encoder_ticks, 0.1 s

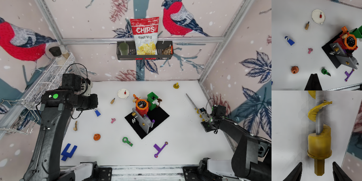R joints -22 81 40 -24 12 -40, 269 -447 37, 30 -33 -90, 21 -90 39, 54. L joints 0 75 94 -78 12 -7, 287 274 301, 50 -21 -84, 0 -97 24, 0. Camera -51 62 798, 65 0 -76, -1 -100 -1
1802,2969,2503,1770,2182,1596,54,2052,2899,3119,1158,2189,1966,0

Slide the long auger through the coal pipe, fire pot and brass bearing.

1807,2990,2502,1809,2192,1589,55,2054,2902,3119,1156,2193,1973,0
